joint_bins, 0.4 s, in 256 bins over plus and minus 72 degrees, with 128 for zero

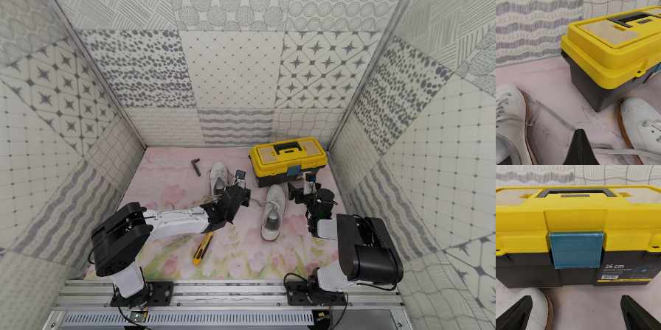R joints -7 91 22 53 -18 -4, 398 -301 122, 94 20 -26, 20 -98 -2, 91. L joints -55 106 61 19 -33 -14, 368 -48 155, 88 -29 -39, -32 -95 -1, 0. Camera -43 -61 800, 63 -1 -78, 0 -100 1

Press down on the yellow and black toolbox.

128 128 128 128 128 128 255 129 133 132 131 129 129 0
